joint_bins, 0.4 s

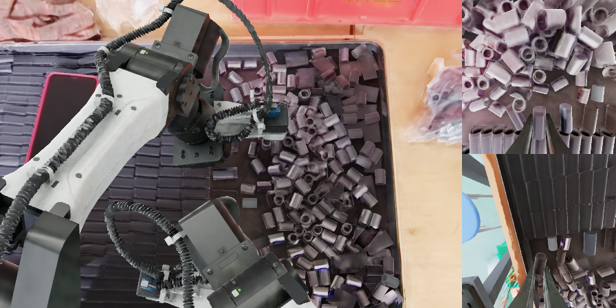R joints 36 76 43 -50 -6 -46, 173 -37 48, 4 15 -99, 99 -15 2, 11. L joints -20 122 90 -51 18 68, 383 -21 28, 0 -33 -94, -100 -1 0, 15. Camera 130 -68 787, 30 5 -95, 2 -100 -5

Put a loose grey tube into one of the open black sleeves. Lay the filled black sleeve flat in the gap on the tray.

121 99 127 149 146 103 0 130 114 143 116 117 100 0
